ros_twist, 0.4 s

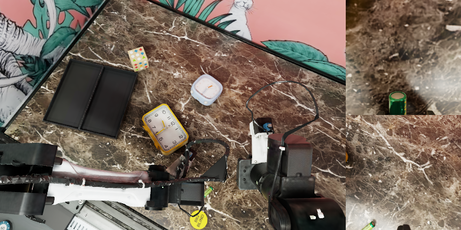R 297 -134 183, 41 24 -88, 50 -87 0, 0. L 175 12 17, 24 -3 -97, -15 -99 0, 36. Camera 134 -11 753, 29 15 -94, 47 -88 0

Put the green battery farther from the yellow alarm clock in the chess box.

right_twist: {linear: {x: 0.000, y: 0.000, z: 0.000}, angular: {x: 0.00, y: 0.00, z: 0.00}}
right_gripper: {position: 0.000}
left_twist: {linear: {x: 0.001, y: 0.000, z: 0.002}, angular: {x: 0.00, y: 0.00, z: 0.00}}
left_gripper: {position: 0.036}
